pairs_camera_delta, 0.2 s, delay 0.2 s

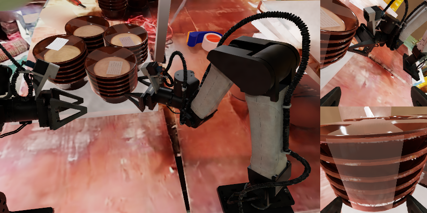R -86 -66 635, -92 -28 28, 40 -68 62, 85. L -207 -4 484, 90 -8 44, 44 28 -85, 93. Camera 554, 7 -62 -78

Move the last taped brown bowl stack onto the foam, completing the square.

R: position x=-2 y=+0 z=+1 grip=-1 | L: position x=+0 y=+0 z=+0 rotation rx=+0.1 ry=-0.2 rz=-0.1 grip=-1
